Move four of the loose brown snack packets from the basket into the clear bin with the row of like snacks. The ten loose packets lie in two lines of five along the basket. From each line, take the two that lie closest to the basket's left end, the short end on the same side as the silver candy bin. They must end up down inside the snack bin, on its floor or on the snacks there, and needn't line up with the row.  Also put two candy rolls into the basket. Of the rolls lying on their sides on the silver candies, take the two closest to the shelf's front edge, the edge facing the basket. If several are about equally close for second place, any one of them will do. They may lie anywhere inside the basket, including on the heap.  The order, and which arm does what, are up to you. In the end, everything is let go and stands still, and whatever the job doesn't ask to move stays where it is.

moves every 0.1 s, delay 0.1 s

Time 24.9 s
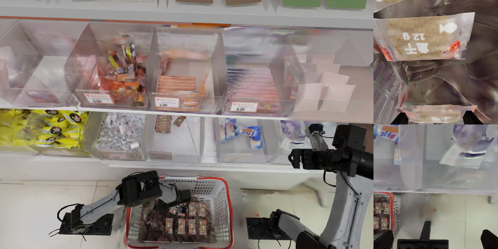C556 R610666325500590543600499501095 L474784312472595512465502406060

L494512493497499501494
L498503495498498498504
L503494497499498496500
L503486497499498494500
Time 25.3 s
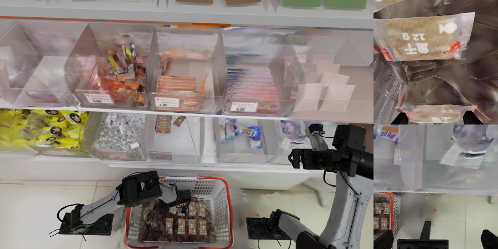C556 R610666325500590543600499501095 L474784312472595512465502406060

L503478497500498493500
L504473498500499493500
L509469502502499493500
L509473504503499495500
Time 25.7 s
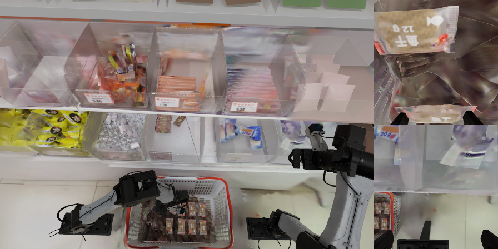C556 R610666325500590543600499501095 L473782310475596510466501406060

L509480505502499496500
L506484504502499497500
L506485504502499497500
L506485504502499497500
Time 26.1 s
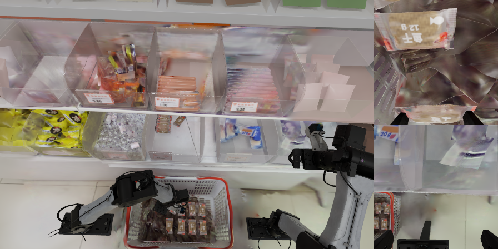C556 R610666325500590543600499501095 L474780310476597510466501406060

L506485504502499497500
L506487504502499497500
L504491504
L500497502
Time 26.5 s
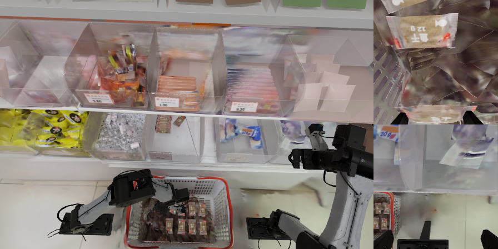C556 R610666325500590543600499501095 L475777311479597511466503406060

L498500501
L497501501
hold
hold
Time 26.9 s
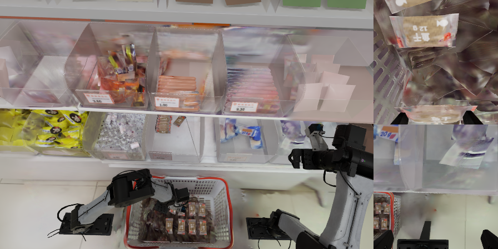C556 R610666325500590543600499501095 L475776311479597511467503406060

hold
hold
L496483501504498502500
L491466501506495505500
L492438499514492503500
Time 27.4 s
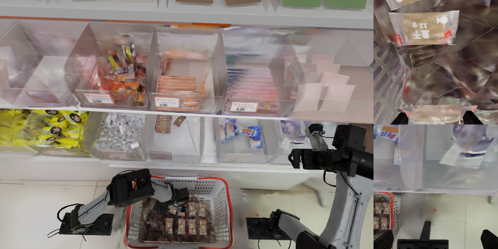C556 R610666325500590543600499501095 L474775311478597511468504405060

L498419498521490500500
L501407498526490497500
L503405500528490497500
L501407507528489497500
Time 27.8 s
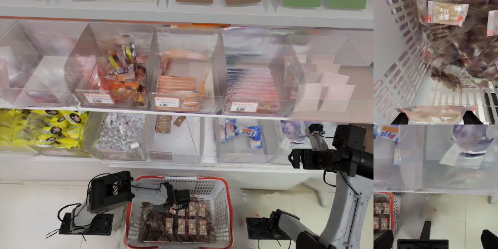C556 R610666325500590543600499501095 L476749310481594527477523405060

L503406513528489496500
L505404516529490494500
L506402516530491493500
L507401516530492492500
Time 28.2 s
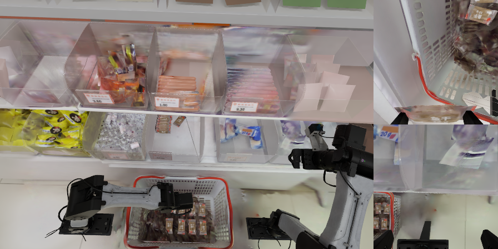C556 R610666325500590543600499501095 L479721312485586548490547412060

L508401518530493492500
L509402524529496492500
L510402529528498492500
L514404541528498489500
